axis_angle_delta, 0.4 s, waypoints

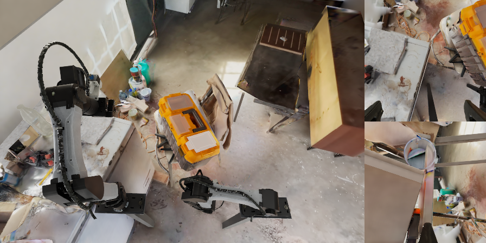R 211 -51 -178, 99 -10 -4, -5 -13 -99, 0. L 279 360 312, 46 1 -89, 1 -100 -1, 93. Camera -151 34 910, 54 2 -84, 3 -100 -1

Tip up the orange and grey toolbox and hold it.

right position: 3.1 2.4 0.4; rotation: 0.34 0.86 0.39 3.0
